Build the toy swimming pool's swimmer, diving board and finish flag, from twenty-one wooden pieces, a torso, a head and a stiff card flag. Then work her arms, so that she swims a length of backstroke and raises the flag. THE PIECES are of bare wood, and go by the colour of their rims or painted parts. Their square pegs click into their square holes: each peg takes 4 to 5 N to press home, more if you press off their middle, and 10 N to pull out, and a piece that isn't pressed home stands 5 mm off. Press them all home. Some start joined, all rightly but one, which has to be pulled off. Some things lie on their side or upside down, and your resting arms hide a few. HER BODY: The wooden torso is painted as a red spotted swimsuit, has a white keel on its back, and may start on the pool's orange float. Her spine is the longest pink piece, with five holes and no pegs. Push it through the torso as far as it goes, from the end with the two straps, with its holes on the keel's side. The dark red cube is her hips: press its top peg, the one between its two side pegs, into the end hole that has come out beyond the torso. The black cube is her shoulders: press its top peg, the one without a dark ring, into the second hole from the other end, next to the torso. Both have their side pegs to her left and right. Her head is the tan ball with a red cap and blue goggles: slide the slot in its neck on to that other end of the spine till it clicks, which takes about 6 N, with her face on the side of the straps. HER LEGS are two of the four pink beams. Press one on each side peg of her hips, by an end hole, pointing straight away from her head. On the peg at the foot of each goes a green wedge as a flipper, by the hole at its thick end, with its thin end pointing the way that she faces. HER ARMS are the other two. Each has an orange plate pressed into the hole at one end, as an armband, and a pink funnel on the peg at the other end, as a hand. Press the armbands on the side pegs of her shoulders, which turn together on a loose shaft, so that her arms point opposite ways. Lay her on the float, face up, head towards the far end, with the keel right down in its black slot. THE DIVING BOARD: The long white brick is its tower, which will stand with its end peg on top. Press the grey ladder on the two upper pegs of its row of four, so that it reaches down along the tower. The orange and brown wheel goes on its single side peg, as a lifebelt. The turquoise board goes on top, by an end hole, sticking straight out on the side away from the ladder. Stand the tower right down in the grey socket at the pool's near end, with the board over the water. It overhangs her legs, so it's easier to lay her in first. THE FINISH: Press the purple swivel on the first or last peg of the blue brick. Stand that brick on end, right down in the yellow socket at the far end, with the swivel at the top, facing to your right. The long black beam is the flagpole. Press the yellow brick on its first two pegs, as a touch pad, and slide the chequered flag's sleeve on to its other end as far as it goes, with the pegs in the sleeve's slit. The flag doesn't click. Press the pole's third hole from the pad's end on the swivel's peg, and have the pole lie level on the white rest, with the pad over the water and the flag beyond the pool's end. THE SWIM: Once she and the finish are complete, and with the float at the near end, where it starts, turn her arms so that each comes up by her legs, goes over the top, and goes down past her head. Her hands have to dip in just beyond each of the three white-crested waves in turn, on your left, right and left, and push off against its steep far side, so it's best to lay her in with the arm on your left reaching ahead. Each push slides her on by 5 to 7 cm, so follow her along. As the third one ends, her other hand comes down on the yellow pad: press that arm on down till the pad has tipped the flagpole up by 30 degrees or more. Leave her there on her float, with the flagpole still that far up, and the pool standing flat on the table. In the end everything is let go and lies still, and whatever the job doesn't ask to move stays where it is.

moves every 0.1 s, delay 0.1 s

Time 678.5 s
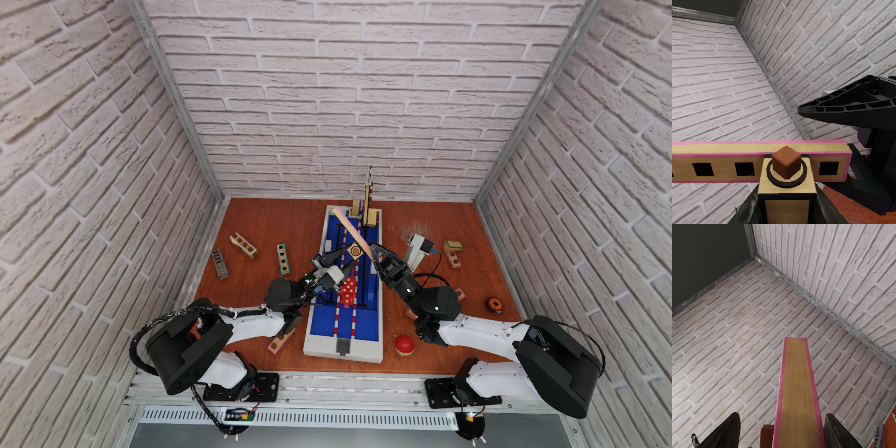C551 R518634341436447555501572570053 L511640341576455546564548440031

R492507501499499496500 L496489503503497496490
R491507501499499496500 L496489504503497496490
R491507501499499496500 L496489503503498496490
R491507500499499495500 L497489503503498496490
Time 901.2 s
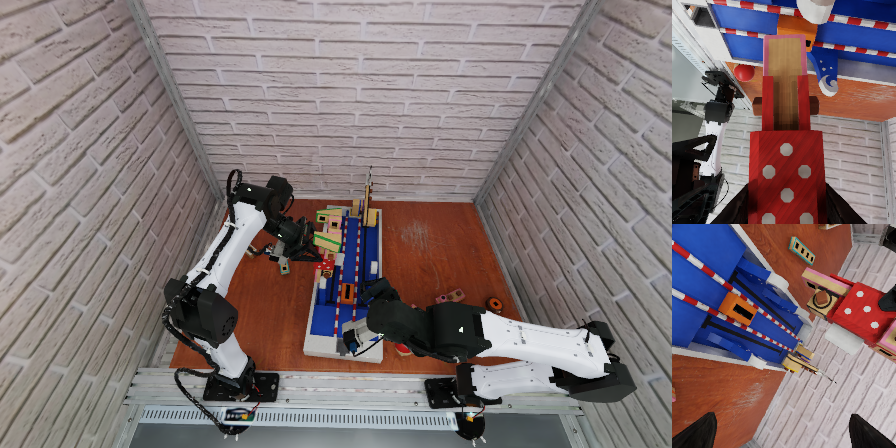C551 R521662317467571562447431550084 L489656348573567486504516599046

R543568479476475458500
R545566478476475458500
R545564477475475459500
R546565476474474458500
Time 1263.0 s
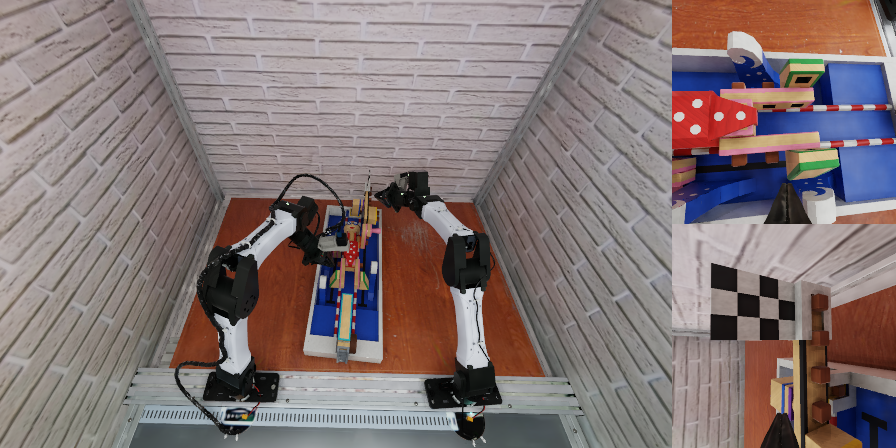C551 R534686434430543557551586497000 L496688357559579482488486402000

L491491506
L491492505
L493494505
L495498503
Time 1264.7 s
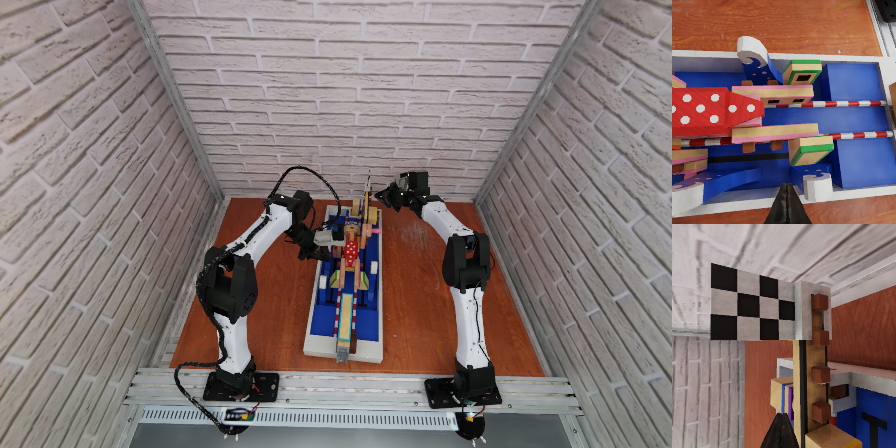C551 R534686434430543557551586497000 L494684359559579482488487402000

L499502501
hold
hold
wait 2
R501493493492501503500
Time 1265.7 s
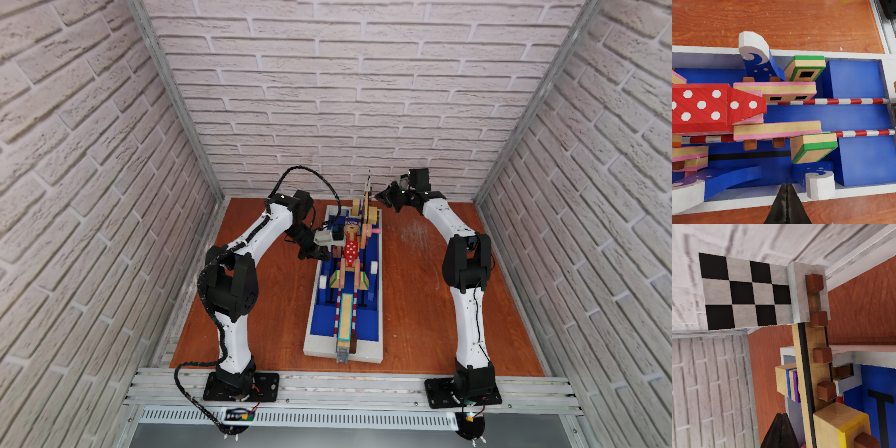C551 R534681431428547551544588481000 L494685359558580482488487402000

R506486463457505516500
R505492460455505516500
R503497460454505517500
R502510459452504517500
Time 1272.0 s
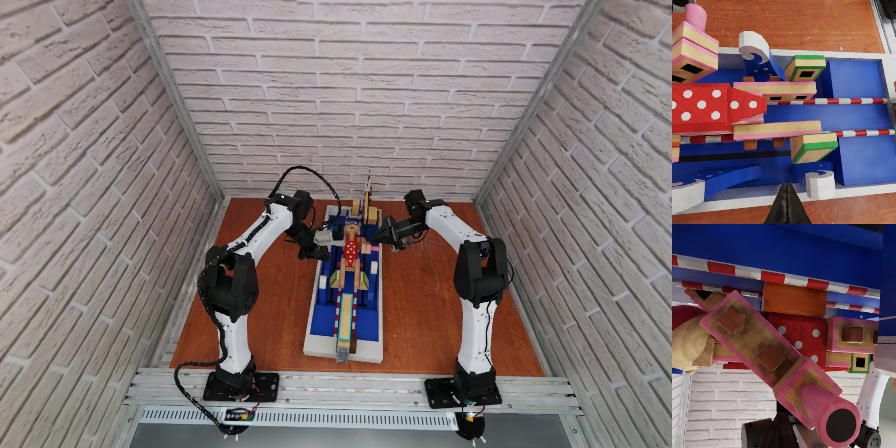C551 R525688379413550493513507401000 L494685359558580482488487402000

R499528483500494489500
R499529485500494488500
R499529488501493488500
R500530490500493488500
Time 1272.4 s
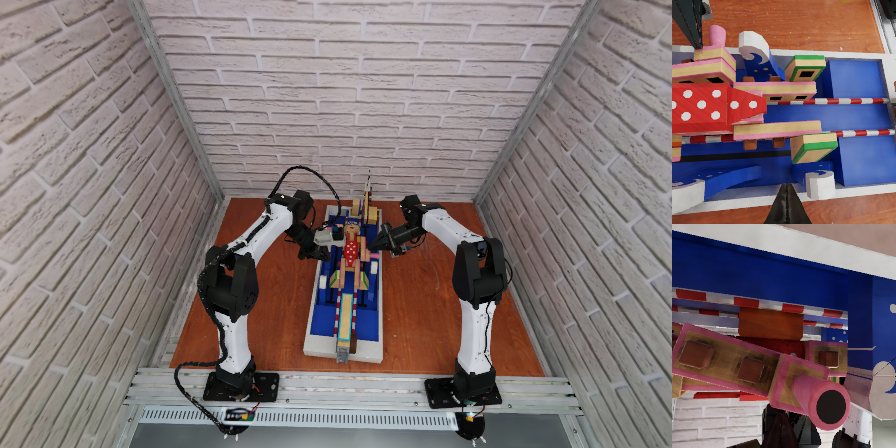C551 R524692375417555489517506402000 L494685359558580482488487402000

R501533491499493488500
R501536493498493488500
R501540496498493488500
R500542499497493488500
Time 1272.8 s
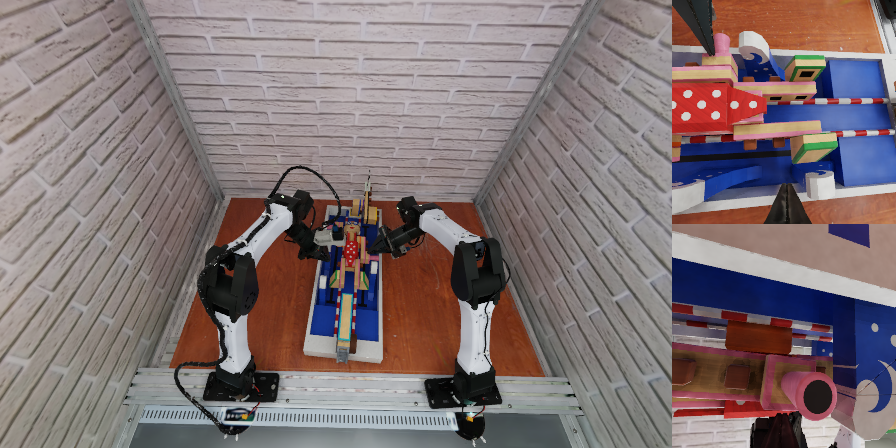C551 R524696374422561486522506403000 L494685359558580482488487402000

R501542499497493487500
R501539500497493487500
R501537500497493487500
R502536500497493487500
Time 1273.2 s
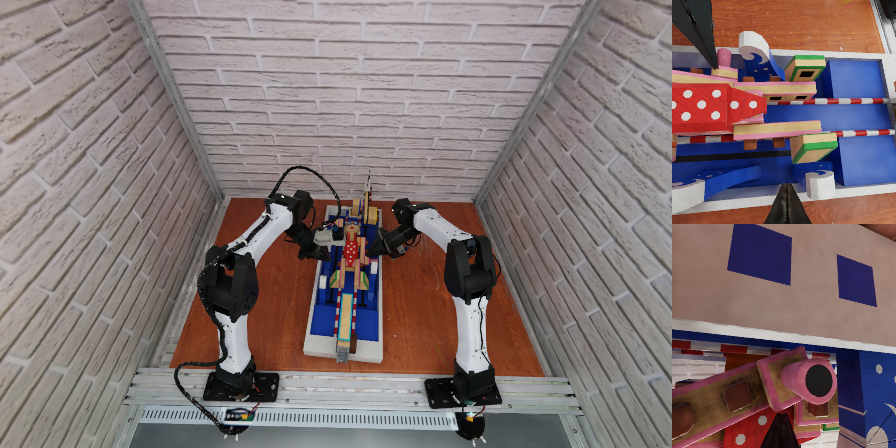C551 R524702375427566483526504404000 L494685359558580482488487402000

R502536500496493487500
R503532497496494489500
R503528495496495491500
R509517493496496492500
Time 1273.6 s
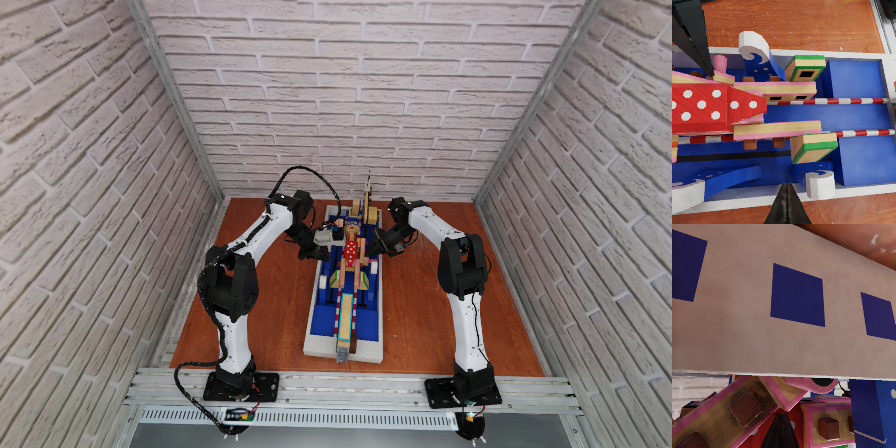C551 R524705377431570481529502404000 L494685359558580482488487402000

R513508495496496493500
R520496497496496494500
R526489498496497494500
R524498497495497494500
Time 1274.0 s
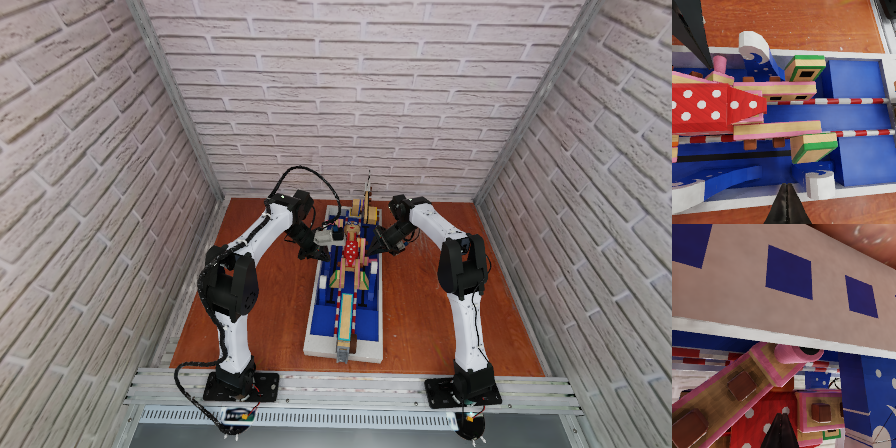C551 R526699377432570480531503405000 L494685359558580482488487402000

R518509494495497494500
R509516491495497494500
R505518492495497494500
R503518493495497494500
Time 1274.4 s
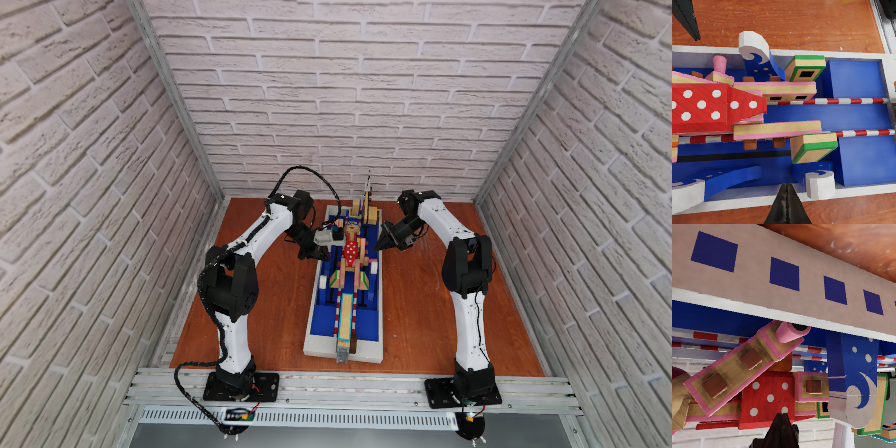C551 R531697378432571480530502405000 L494685359558580482488487402000

R503518493496497495500
R503518494496497495500
R503518494496497495500
R503518494496497495500
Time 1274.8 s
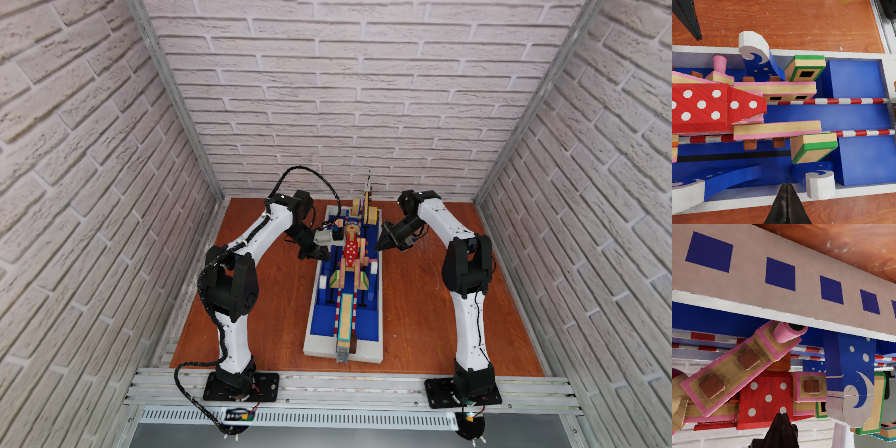C551 R531697377432571480530501405000 L494685359558580482488487402000

R502518494496497495500
R503518494496497495500
R502519494496497495500
R503518494496497495500
R503518495496497495500
R502518495496497495500
R502518495496497495500
R502518495497497495500
R502518495497497495500
R502519495497497495500
R502519495497497495500
R502518495497497495500
R502518495497497495500
R502519495497497495500
R502519495497497495500
R502518495497497495500
R502518495497497495500 L499500503498500500500
R502518495497497495500 L499501505496501500500
R502518495497497495500 L499501508494501499500
R502519495497497495500 L498502507493502499500
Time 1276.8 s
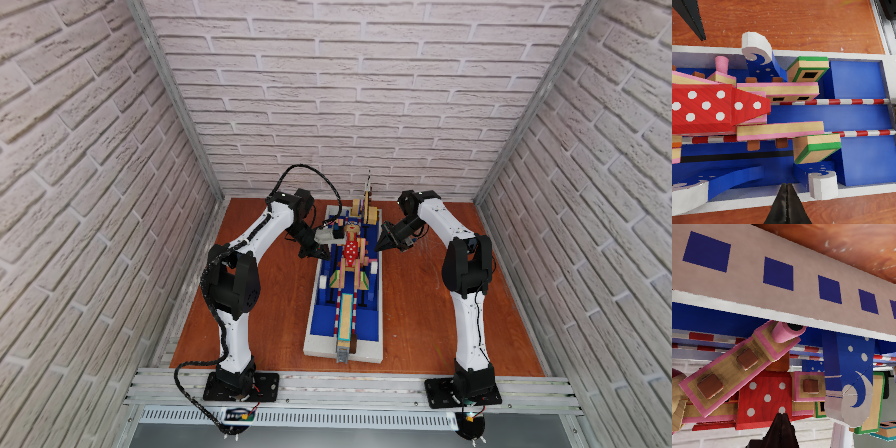C551 R531697377432571480530501405000 L494685361557580481488485402000

R502518495496497495500 L497501505493502499500
R501516495496498496500 L498500501494502499500
R501514496496498497500 L500501496496502499500
R500511497497499498500 L502503493497501498500
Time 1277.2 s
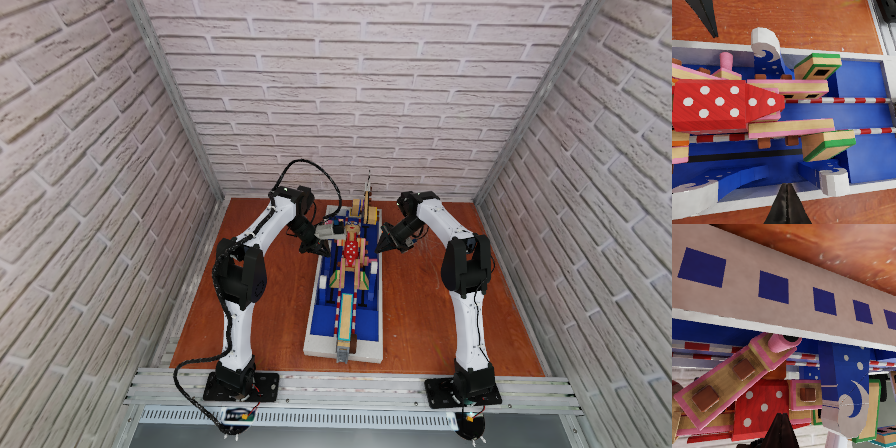C551 R531699377434572478531500405000 L494686364557579476487480403000

R500510497497499498500 L504505494
R500510497497499498500 L506507493
R500510497497499498500 L507507495
R500510497497499498500 L507507496
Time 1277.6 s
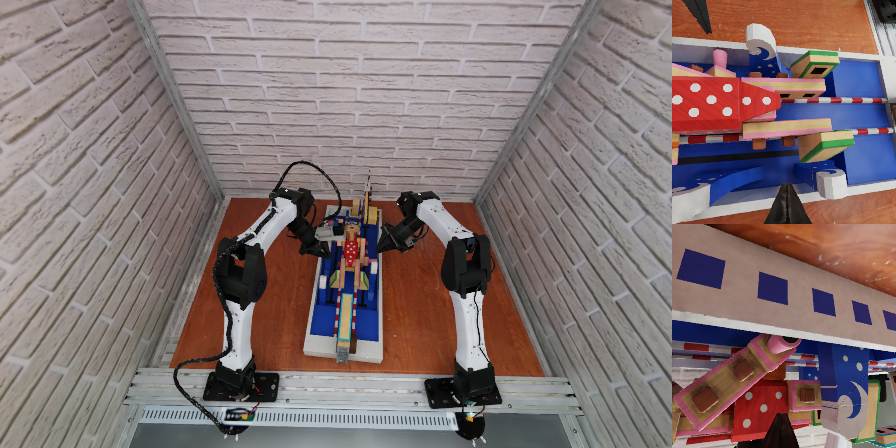C551 R531699376434572478531500405000 L494688363557578475487478403000

R500510497497499498500 L508505496
R500510497497499498500 L508503496
R500509497497499498500 L508503496
R499507498 L508503496
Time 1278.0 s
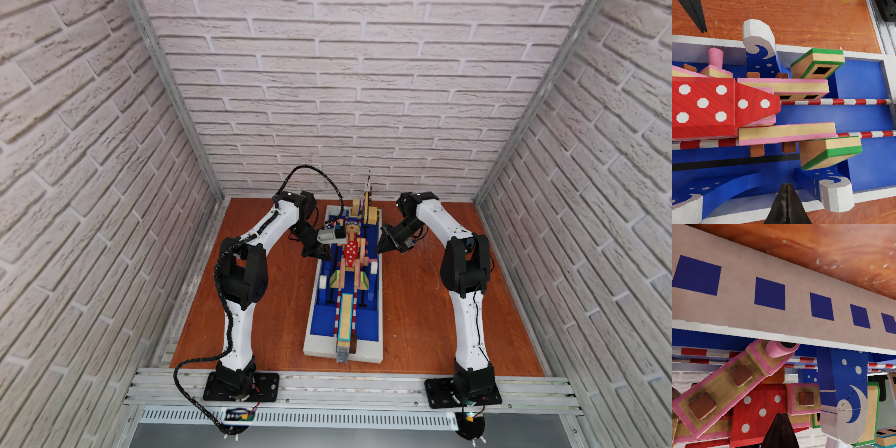C551 R531701376435572476532498405000 L496690362557578474487478403000

R500502499 L508503495
R500499501 L508503496
L508503496
L508501496
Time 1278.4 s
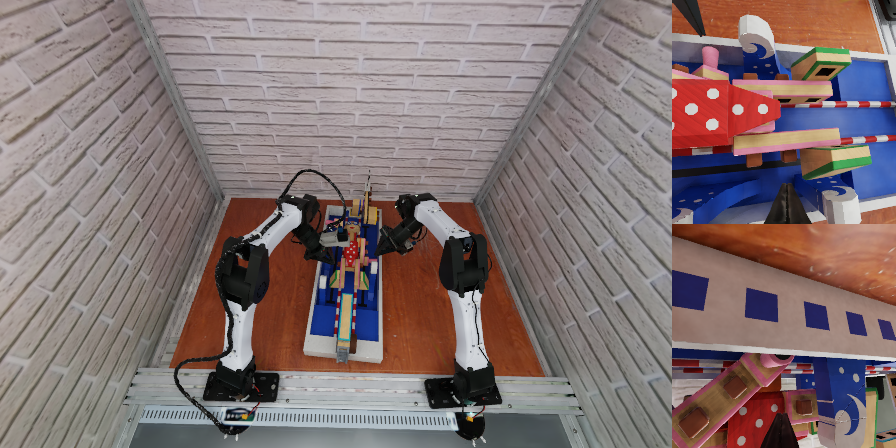C551 R531701375436573475532496405000 L497693361557578473487477404000

L508501496
L507500496
L505497494
L504495492
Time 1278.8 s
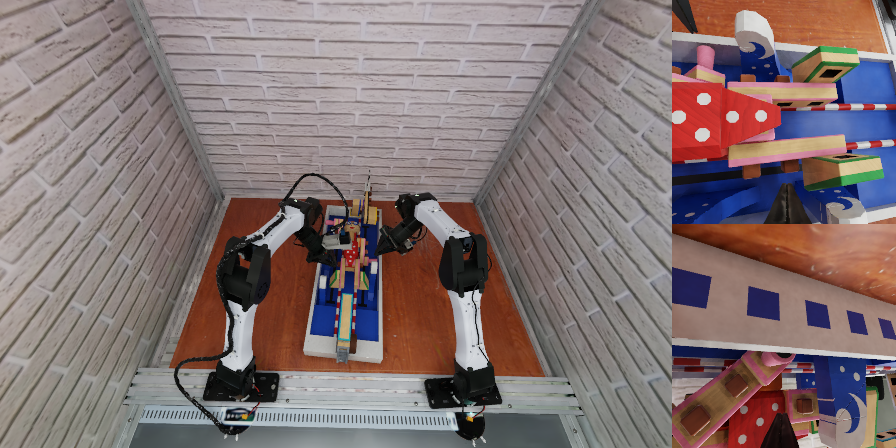C551 R531701376436573476532497405000 L499696360556578473487476404000

L503493489
L502489488503500498500
L502487491503500498500
L502488492504501498500
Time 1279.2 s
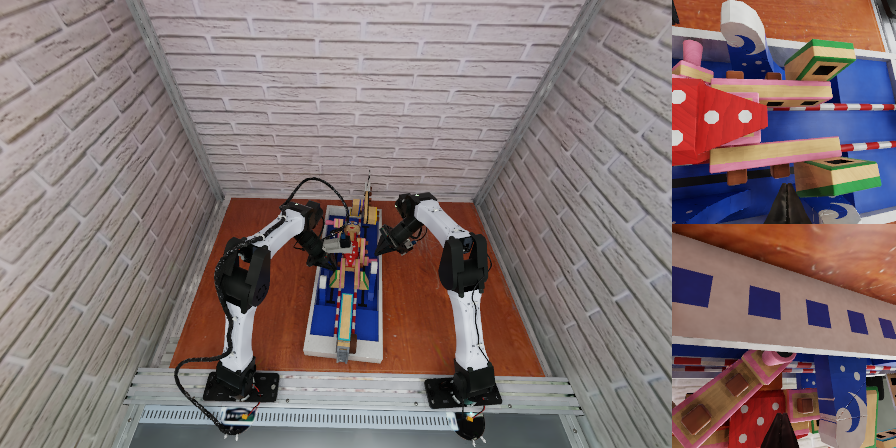C551 R531701376436573475532497405000 L499696358556578473487476404000

L502490491503502498500
L501492488503503498500
L501491487503503498500
L500490487504503498500
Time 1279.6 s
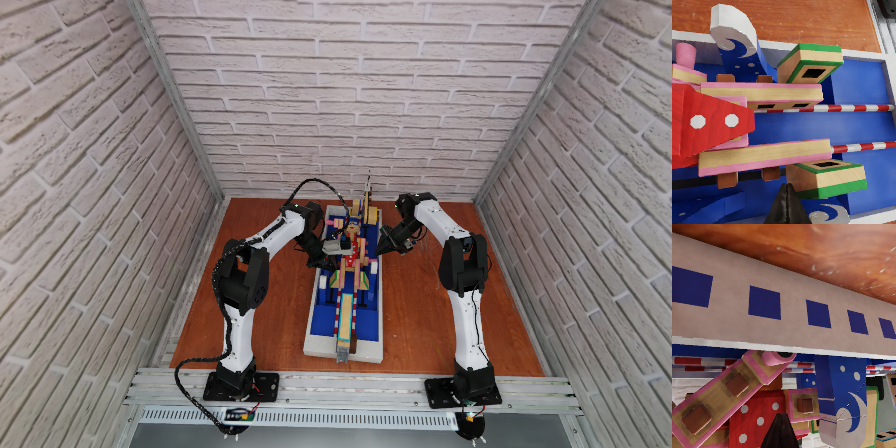C551 R531701376436573476532497405000 L499696355556578472486475404000

L501490488504504498500
L500490486504504498500
L500491485503504498500
L500492484503504499500
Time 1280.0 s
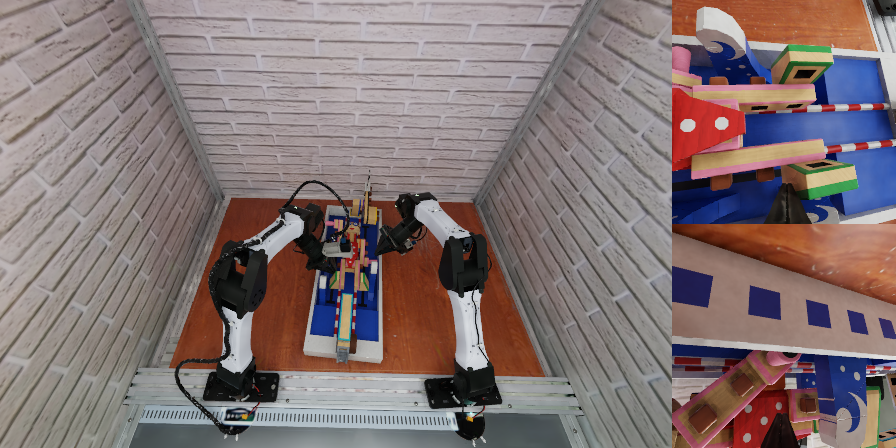C551 R531701376436573476532497405000 L499696353556578472484477404000

L500492485503505499500
L500492485503505499500
L499493485503505499500
L499493484502504499500
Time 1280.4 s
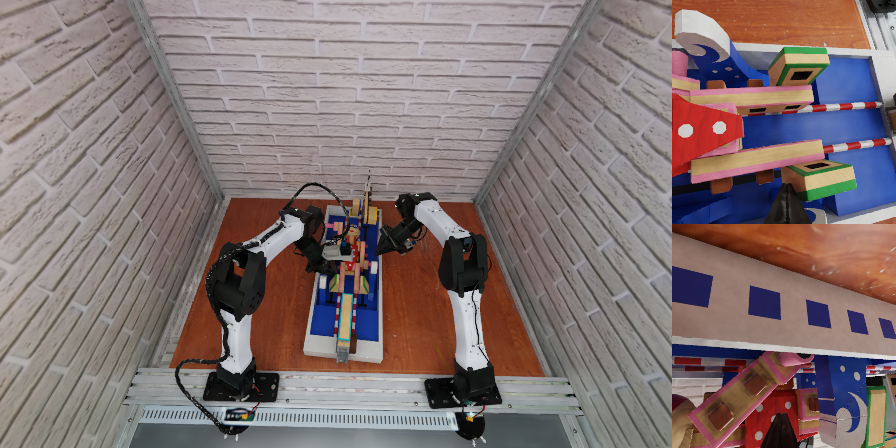C551 R531701376436573476532497405000 L499696351555578471481477404000

L498493483502504499500
L498493483503504499500
L499493484503505499500
L499493485503505500500
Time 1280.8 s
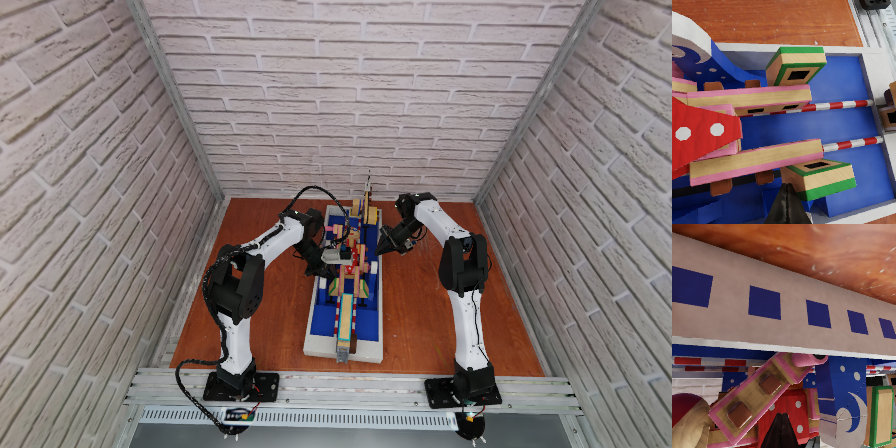C551 R531701376436573476532497405000 L498695347555578470479478405000

L499493486503505500500
L497494484502504500500
L497494483502504500500
L497494483502504500500
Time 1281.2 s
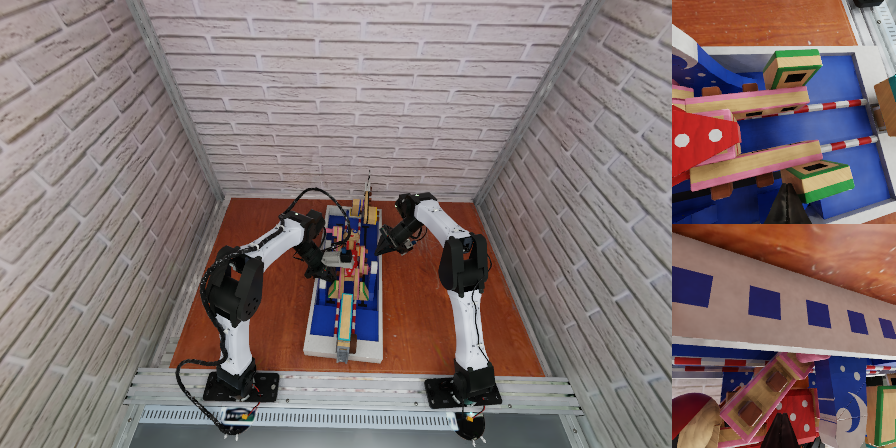C551 R531701376436573476532497405000 L498695345554578469476478405000

L497494483503505500500
L497494483503505500500
L497494484503505500500
L497494485503505500500
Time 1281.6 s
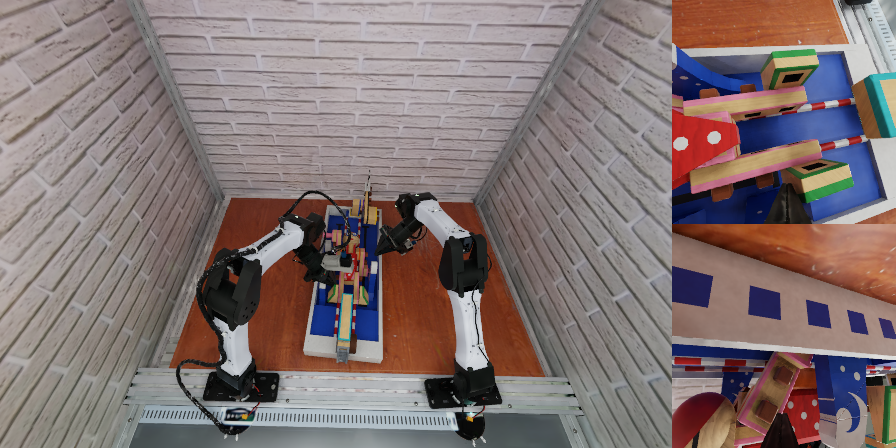C551 R531701376436573476532497405000 L498695342553578467474479406000

L497495485503505501500
L496495483502505501500
L496495483502504501500
L496496486502504501500
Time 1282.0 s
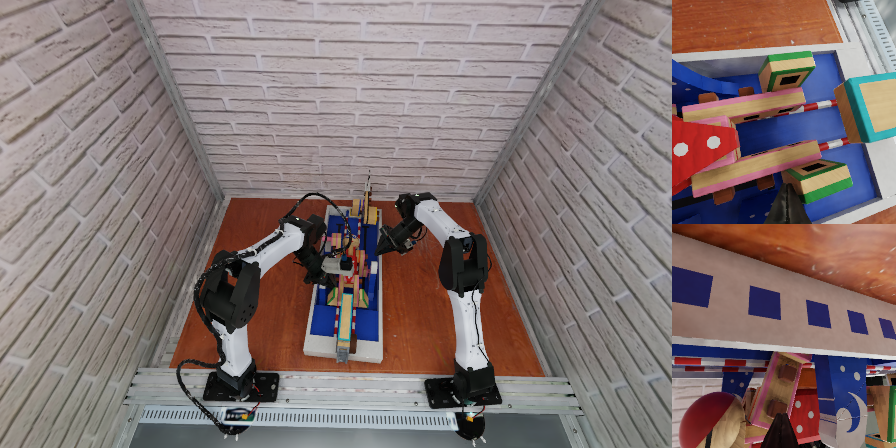C551 R531701376436573476532497405000 L498695339553578467471480406000

L496496489502503501500
L495494493502502501500
L493492495
L491490496
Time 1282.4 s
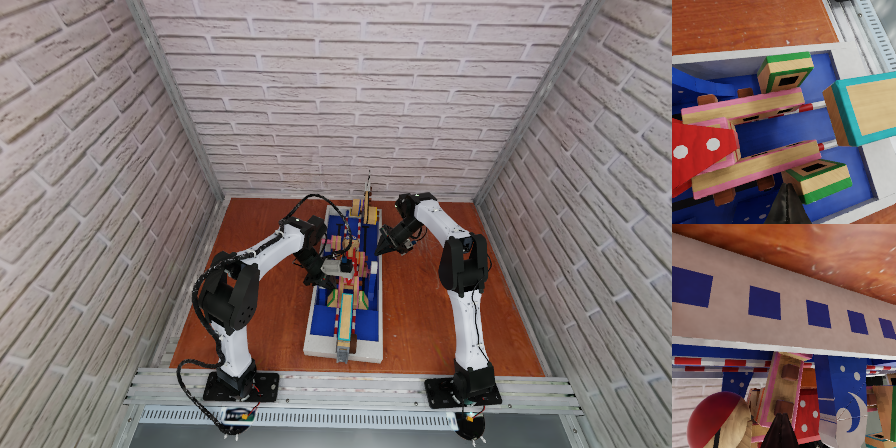C551 R531701376436573476532497405000 L498695339552578466470480407000

L490488498
L491486499
L490485501
L491487501
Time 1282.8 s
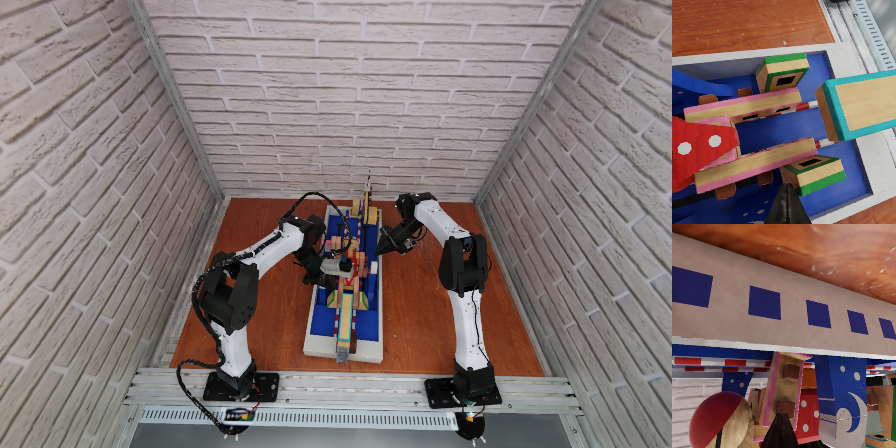C551 R531701376436573476532497405000 L497692339552578466469480407000

L490489501
L490490501
L490490502
L490490503
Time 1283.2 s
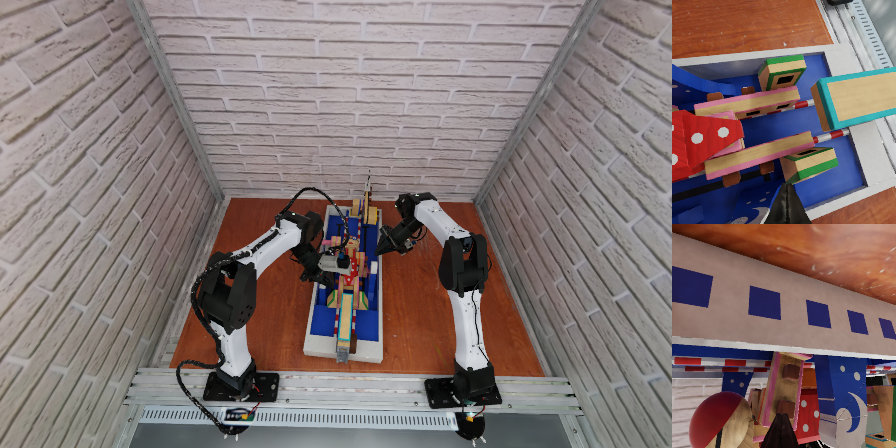C551 R531701376436573476532497405000 L496690340552578466469480407000

L490491503
L490492503
L490493502
L490495502
